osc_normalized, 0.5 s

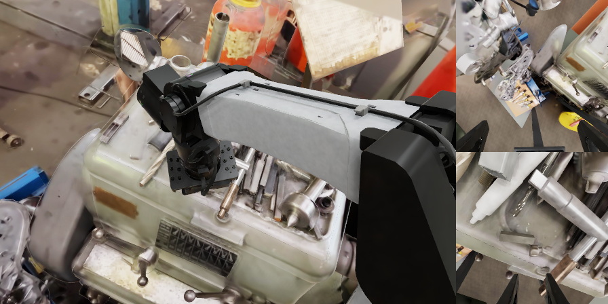R 321 -142 66, 9 -22 -97, -10 -97 21, 30. L 270 270 304, 46 -2 -89, -1 -100 2, 94. Camera 68 -11 558, 51 -31 -80, -29 -94 18

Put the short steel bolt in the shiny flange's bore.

[0.002, -0.005, -0.038, -0.006, 0.007, -0.042, 0.37, 0.000, 0.000, 0.000, 0.000, 0.000, 0.000, -1.00]
